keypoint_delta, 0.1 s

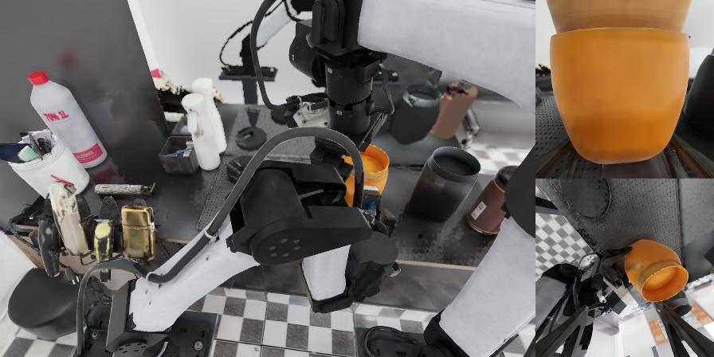R 126 336 350, 18 98 6, 57 -16 81, 91. L 171 487 385, 17 3 99, 99 2 -17, 90. Camera 539, -3 72 69, 100 4 0

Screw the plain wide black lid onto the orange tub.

R473515493506500490493503509 L500500500494500501505500499
